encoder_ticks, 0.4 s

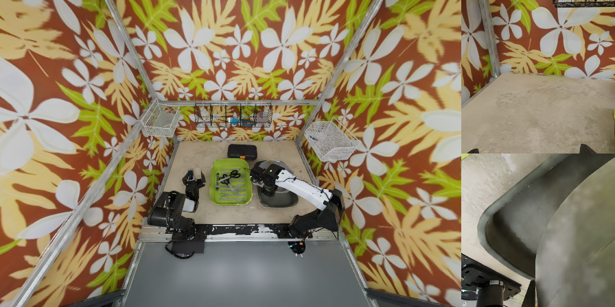R joints 47 85 74 -85 17 -10, 190 -172 159, 14 -28 -95, 83 -49 27, 8. L joints -7 85 7 68 -18 -3, 339 313 111, 97 19 -18, 19 -98 -1, 93. Camera -119 64 893, 63 0 -78, -1 -100 0
2588,3016,2893,1080,2242,1938,8,1966,3014,2122,2825,1845,2014,93

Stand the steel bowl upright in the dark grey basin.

2592,3017,2889,1070,2262,1945,0,1966,3014,2122,2825,1845,2014,93
